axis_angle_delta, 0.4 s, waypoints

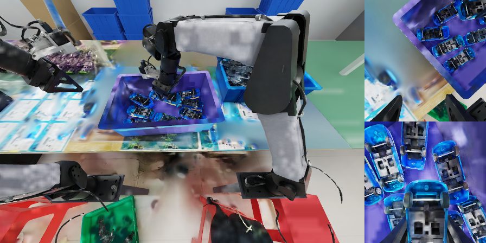R 347 70 110, 13 24 -96, 89 -46 1, 50. L 275 340 225, 35 -30 -89, -63 -78 1, 64. Camera -23 -1 458, 55 -1 -84, -2 -100 1

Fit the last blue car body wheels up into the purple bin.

right position: -0.1 0.9 -1.9; rotation: 0.12 -0.03 0.99 3.7; gripper: 3.6
left position: 0.0 0.0 0.0; gripper: 6.4
